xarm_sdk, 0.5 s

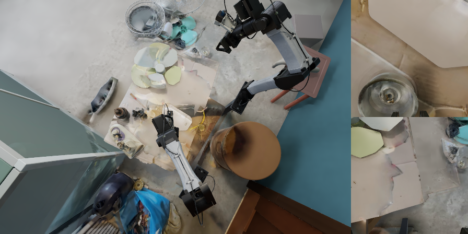R 275 -357 302, 46 1 -89, -1 -100 -1, 92. L 279 129 102, 10 -17 -98, -88 -48 -1, 20. Camera 212 169 974, 9 -14 -99, -85 -53 0
right.set_servo_cartesian([275.1, -357.0, 302.2, -179.0, -27.4, -1.2])
right.set_gripper_position(850)
left.set_servo_cartesian([279.0, 128.8, 101.8, -179.6, -11.6, -61.3])
left.set_gripper_position(184)

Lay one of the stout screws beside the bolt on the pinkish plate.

right.set_servo_cartesian([275.2, -357.0, 302.4, -179.0, -27.5, -1.2])
left.set_servo_cartesian([307.6, 165.1, 57.5, -178.4, -3.9, -45.4])
left.set_gripper_position(182)
